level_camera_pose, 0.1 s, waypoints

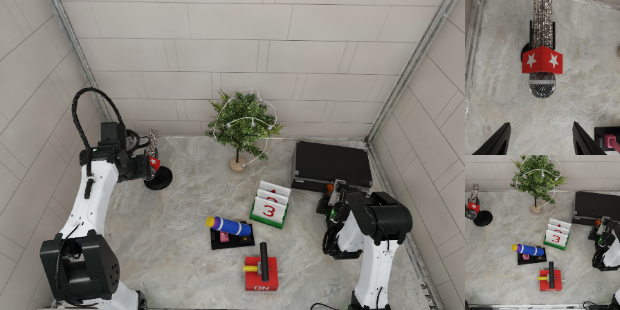R 373 858 552, 17 18 97, -98 -5 18, 36. L -286 696 516, 3 86 51, 99 -10 11, 66. Camera 922, 1 76 65, 100 -1 0
R593715388517518597402495518036 L429674379503586551599490511066

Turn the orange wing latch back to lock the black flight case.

R594717390517523596402495518035 L429674379503586551599490511067
